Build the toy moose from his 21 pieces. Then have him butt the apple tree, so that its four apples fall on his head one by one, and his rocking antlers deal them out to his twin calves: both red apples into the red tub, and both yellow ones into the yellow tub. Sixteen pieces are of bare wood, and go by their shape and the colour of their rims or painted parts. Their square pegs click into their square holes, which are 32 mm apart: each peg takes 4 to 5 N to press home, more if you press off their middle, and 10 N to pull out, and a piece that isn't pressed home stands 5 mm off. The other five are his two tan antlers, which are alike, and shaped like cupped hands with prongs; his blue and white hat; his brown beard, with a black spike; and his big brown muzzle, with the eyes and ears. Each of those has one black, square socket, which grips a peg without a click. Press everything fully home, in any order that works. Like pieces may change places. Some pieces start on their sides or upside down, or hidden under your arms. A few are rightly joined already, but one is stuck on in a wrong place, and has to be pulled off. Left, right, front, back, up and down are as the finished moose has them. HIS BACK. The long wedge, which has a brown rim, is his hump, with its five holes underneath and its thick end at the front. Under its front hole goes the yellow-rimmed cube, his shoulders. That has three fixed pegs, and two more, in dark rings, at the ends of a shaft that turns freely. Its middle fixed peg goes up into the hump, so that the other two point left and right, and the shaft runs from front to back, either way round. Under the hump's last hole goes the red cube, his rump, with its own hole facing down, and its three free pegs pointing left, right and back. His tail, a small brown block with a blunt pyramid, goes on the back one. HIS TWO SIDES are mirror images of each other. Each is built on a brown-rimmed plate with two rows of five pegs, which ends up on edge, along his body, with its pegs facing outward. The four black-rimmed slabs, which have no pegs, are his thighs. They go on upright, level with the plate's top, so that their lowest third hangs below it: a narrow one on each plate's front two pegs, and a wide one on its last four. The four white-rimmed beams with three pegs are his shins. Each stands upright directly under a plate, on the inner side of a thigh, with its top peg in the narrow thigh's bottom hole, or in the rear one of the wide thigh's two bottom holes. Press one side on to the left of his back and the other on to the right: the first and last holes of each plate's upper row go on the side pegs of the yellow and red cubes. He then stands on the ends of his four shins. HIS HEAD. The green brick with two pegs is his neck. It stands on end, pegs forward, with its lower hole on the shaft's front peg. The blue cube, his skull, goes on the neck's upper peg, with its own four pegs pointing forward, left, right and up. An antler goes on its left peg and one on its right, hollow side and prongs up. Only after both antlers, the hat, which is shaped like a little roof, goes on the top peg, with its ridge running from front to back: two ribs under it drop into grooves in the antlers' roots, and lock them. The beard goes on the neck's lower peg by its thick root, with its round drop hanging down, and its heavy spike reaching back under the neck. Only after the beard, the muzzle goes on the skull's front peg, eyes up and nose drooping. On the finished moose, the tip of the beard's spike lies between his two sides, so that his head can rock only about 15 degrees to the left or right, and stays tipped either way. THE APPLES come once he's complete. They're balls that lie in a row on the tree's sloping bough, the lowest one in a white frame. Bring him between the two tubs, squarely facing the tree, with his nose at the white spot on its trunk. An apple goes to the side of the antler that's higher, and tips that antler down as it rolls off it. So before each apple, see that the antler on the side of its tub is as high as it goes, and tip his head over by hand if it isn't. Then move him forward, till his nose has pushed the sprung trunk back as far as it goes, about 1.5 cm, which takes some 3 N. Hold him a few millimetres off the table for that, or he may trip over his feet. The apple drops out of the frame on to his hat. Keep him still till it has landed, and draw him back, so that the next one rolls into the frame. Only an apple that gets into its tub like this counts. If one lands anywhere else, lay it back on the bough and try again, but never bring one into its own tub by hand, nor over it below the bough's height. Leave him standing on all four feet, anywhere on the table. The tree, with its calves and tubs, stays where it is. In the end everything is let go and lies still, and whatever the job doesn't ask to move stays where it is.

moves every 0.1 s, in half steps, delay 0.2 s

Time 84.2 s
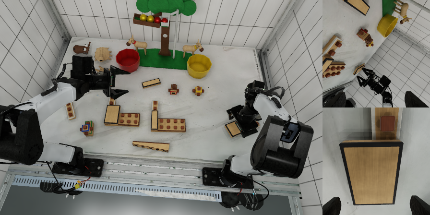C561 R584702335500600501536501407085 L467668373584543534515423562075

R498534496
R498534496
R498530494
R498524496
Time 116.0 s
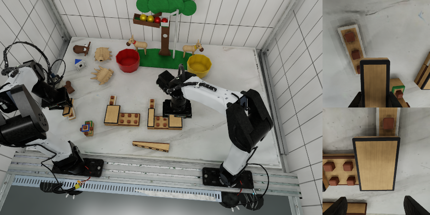C561 R517694344498600501600502497070 L397695350521598507592478533030

L490518495512486503490
L491518509512492505490
L489518513513496507490
L491510513513498507490
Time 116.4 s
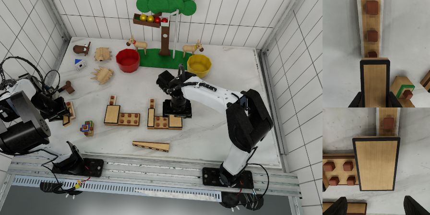C561 R517694344498600501600502497070 L396699347522597508589477540031

L491500511510498505490
L491494511510498505490
L493492509508500503490
L494492506506500504490
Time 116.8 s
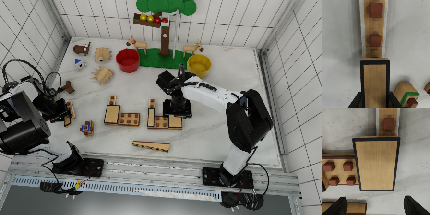C561 R517694344498600501600502497070 L396702347520597510589477541031

L494490504506500504490
L494490504506500504490
L494490504506500504490
L494490504506500504490
L494490504506500504490
L496490504506500502490
L496492504506500502490
L496492504
L498494502
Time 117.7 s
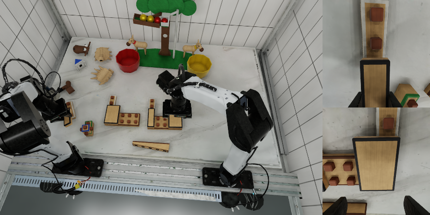C561 R517694344498600501600502497070 L395701348520597511588477541031

L498494502
L498494502
L498494502
L498494502
L500494502
L500494502
L500496502
hold
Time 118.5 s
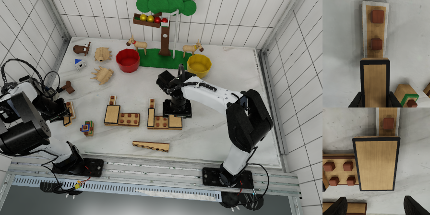C561 R517694344498600501600502497070 L395701348519597513588477541030

hold
L500506502500500500490
L498512504498500498490
L498516504
L500518502494500496490
L500516500494500496490
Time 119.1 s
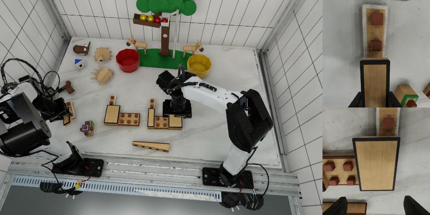C561 R517694344498600501600502497070 L395701349519597513588477541030

L500516500494500496490
L500512500494500496490
L500512498494500496490
L502508496
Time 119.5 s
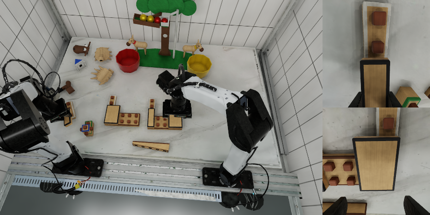C561 R517694344498600501600502497070 L395703348521597511588477541030

L503506492
L505504488
L507504483
L509504481
L509504479
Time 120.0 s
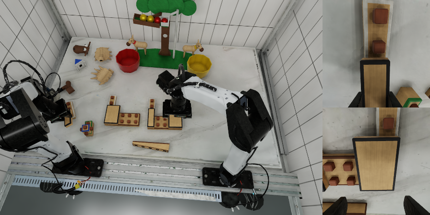C561 R517694344498600501600502497070 L395704348521597511588476542030

L511504481
L513504485
L517504489
L521504490494500498490
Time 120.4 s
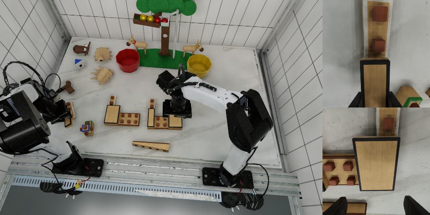C561 R517694344498600501600502497070 L396704347521597512588476542030

L523504490494500498490
L523504490492500499490
L519506489492498499490
L515508489492498499490
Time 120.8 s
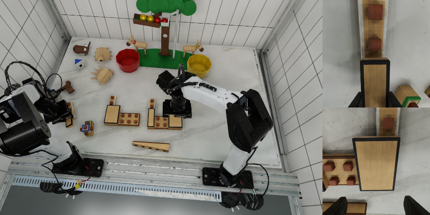C561 R517694344498600501600502497070 L398704347521597512588476541030

L507510489496498506490
L503514492499498516490
L503516492506498526490
L503518490508498529490
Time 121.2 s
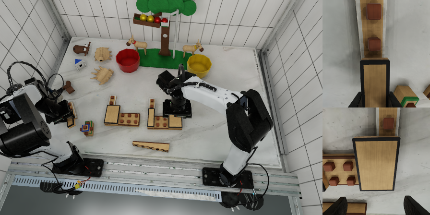C561 R517694344498600501600502497070 L398704347517598514589479541030

L499518492510498531490
L495516492510496533490
L497516490510496531490
L497518486508496529490
